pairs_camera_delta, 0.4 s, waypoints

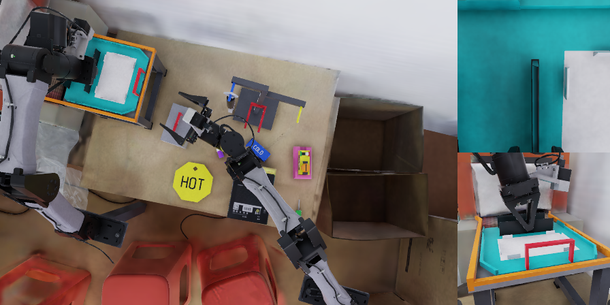R -144 -110 809, -86 -50 -8, 50 -86 5, 92. L -374 -223 833, 7 -19 98, 97 24 -2, 21. Camera 1010, 0 -6 -100

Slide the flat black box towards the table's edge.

R: position x=+0 y=+0 z=+0 | L: position x=-3 y=+10 z=-38 rotation rx=+5.2 ry=+0.6 rz=+0.0 grip=+1
